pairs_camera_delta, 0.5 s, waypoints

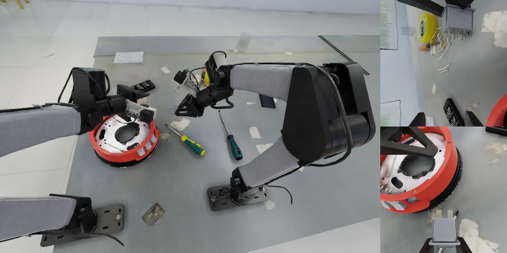R -39 -57 574, -81 33 49, 21 -61 76, 24. L -155 -91 557, 58 -25 78, -23 87 44, 40. Camera 555, 9 -57 -81

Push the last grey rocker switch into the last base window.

R: position x=-11 y=+61 z=+4 rotation rx=+16.6 ry=-19.4 rz=-17.1 grip=-24 | L: position x=-57 y=-56 z=-16 rotation rx=-23.7 ry=-4.0 rz=-27.0 grip=+1
